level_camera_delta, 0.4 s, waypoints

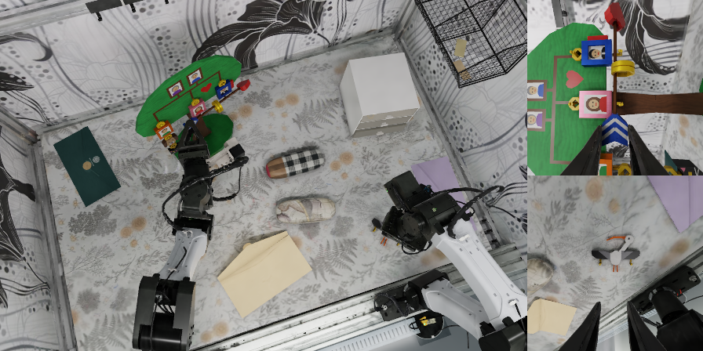R 322 994 145, 1 100 -2, 86 -1 -51, 35. L -170 894 381, -15 -4 99, -4 100 3, 31. Camera 1112, 0 96 28, 100 0 0

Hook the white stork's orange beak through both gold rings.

R500500500500500500499 L494500500501501500469
